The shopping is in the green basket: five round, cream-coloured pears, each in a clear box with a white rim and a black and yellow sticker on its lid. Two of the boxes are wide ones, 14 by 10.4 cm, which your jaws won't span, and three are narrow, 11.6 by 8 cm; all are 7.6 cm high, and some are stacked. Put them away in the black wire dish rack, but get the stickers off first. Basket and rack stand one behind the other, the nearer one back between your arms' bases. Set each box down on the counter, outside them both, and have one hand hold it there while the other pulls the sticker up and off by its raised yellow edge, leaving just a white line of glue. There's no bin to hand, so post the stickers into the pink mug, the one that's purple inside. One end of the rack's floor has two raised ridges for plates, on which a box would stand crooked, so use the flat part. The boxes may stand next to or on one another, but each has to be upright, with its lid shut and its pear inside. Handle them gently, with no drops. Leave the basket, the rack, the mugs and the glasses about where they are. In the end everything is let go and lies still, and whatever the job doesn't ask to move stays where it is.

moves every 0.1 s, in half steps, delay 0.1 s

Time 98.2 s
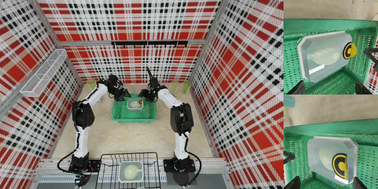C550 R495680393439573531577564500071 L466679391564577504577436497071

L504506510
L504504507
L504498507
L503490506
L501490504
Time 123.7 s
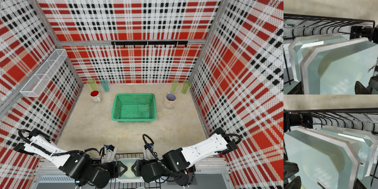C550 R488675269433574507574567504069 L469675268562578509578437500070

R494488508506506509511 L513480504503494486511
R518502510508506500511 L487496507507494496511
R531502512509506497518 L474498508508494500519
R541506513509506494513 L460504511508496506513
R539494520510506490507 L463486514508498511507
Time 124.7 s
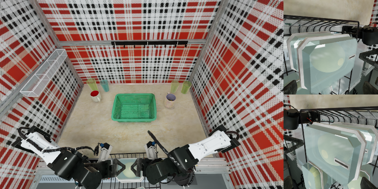C550 R491661268431572506572569504092 L466662268566575510575434502092

R518478519510506490500 L486464505505500511500
R518502519509506489500 L484488507505502511500
R518514519510506487500 L481508507507502513500
R517512517510506490500 L483508508504502510500
R514510517509506492500 L486506505506502509500
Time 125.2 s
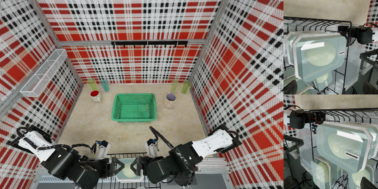C550 R491655268431572507572569504092 L466655268565575510576434501092

R512508516507506493500 L487504504504502507500
R510504513506506494500 L489502503503502506500
R507502510506504497500 L494500503
R503500506
hold
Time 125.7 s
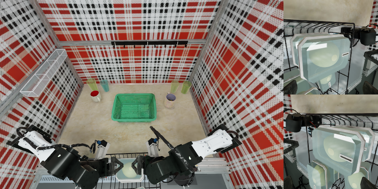C550 R493656270434574510575566505092 L464656268563577511578437500092

hold
hold
hold
hold
hold
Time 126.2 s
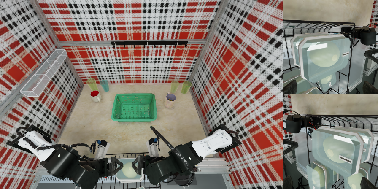C550 R493656270434574511575566505092 L464656268562577511578437500092

hold
hold
hold
hold
hold
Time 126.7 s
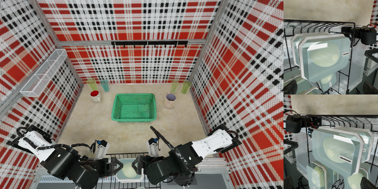C550 R493656270434574511575566505092 L464656268562577511578437500092

hold
hold
hold
hold
hold
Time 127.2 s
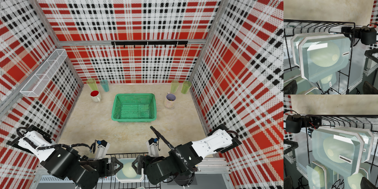C550 R493656270434574511575566505092 L464656268562577511578437500092

done
